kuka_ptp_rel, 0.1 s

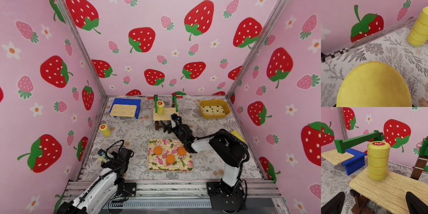R joints 44 109 44 60 12 0, 386 14 162, 86 51 -7, 52 -86 1, 94. L joints -19 43 11 -40 -58 -68, 155 400 66, 43 74 -52, 86 -51 -1, 56. Camera -116 63 893, 64 0 -77, -1 -100 0

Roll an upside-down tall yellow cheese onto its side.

R: PTP_REL {A1 -0.51, A2 -2.28, A3 -1.67, A4 -2.66, A5 0.59, A6 -0.15}
R: GRIP(94.8)
L: PTP_REL {A1 0.60, A2 0.34, A3 2.42, A4 -2.06, A5 1.60, A6 -0.20}
L: GRIP(42.1)
